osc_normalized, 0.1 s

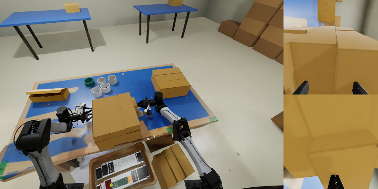R 542 -12 89, -13 99 -2, 16 4 99, 0. L 445 307 130, 38 -93 -4, 3 -3 100, 60. Camera -64 -18 861, 68 -3 -73, -3 -100 2

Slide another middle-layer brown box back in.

[-0.001, 0.016, -0.002, 0.000, 0.000, 0.000, 1.00, 0.000, 0.000, 0.000, 0.000, 0.000, 0.000, -0.27]
